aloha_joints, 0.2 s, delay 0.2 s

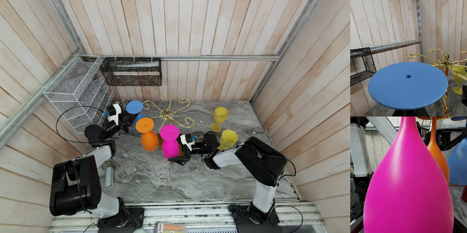R joints 40 113 44 78 -54 7, 245 80 194, -8 99 10, 100 8 -1, 92. L joints 14 90 41 79 66 -21, 377 235 316, 55 -81 20, -81 -57 -12, 11. Camera -51 62 801, 63 -1 -77, -2 -100 0
[0.240, 1.575, 0.719, 1.378, 1.159, -0.361, 0.11, 0.707, 1.965, 0.763, 1.354, -0.949, 0.121, 0.99]

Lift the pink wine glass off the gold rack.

[0.240, 1.575, 0.719, 1.378, 1.159, -0.361, 0.06, 0.706, 1.966, 0.766, 1.345, -0.952, 0.112, 0.94]
